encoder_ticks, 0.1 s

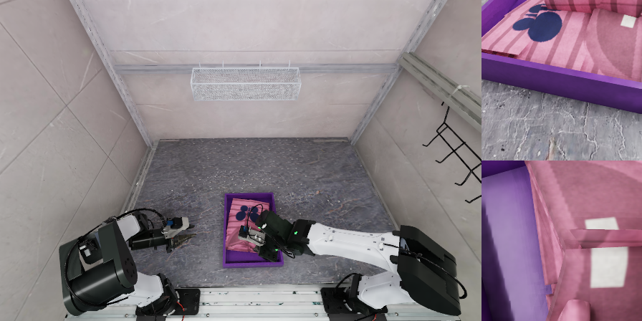R joints 59 90 48 -22 -10 -13, 156 8 54, 8 46 -88, 96 -26 -5, 19. L joints 29 88 33 -54 63 115, 206 245 86, 31 -86 -40, -95 -31 -6, 30. Camera -51 68 801, 64 0 -77, -1 -100 0
2716,3073,2597,1794,1935,1897,19,2375,3050,2425,1434,2768,3353,30

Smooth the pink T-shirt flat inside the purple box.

2716,3075,2602,1791,1935,1897,19,2375,3050,2425,1434,2768,3353,30
